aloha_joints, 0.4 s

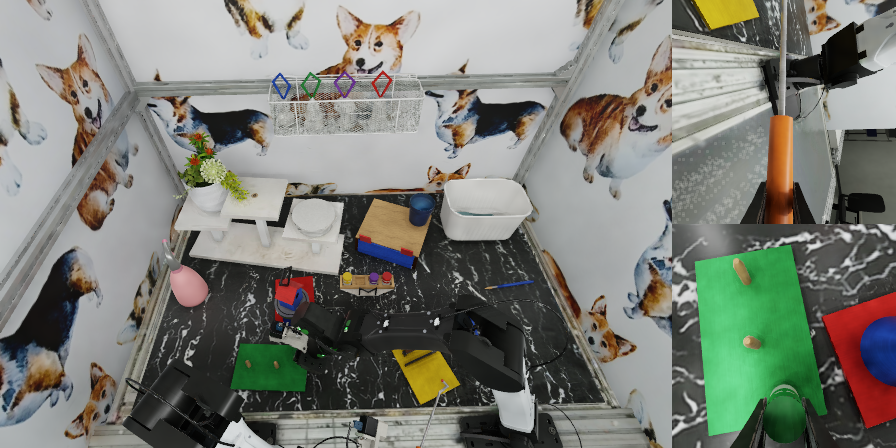R joints 67 116 76 -16 -6 -7, 176 160 47, 12 55 -82, 97 -24 -2, 25. L joints -117 88 26 33 -37 -89, -76 -59 90, 22 -89 -41, -24 -45 86, 16. Camera -129 67 884, 65 -1 -76, -3 -100 -1
[-2.047, 1.542, 0.448, 0.568, -0.649, -1.560, 0.17, 1.167, 2.019, 1.321, -0.272, -0.103, -0.120, 0.27]

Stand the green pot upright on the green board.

[-2.044, 1.550, 0.448, 0.581, -0.644, -1.551, 0.00, 1.174, 2.059, 1.311, -0.223, -0.066, -0.100, 0.00]
